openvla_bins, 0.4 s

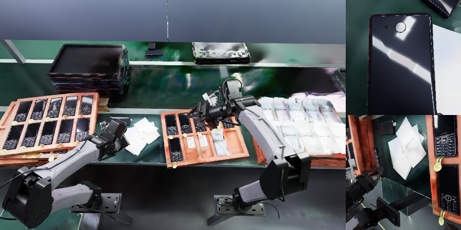R 92 15 801, -75 22 62, 65 45 62, 72. L -257 137 908, -5 11 99, 85 -53 10, 56. Camera 903, 0 -57 -82

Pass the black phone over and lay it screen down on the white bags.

128 127 128 128 128 128 201 119 142 142 122 107 134 105
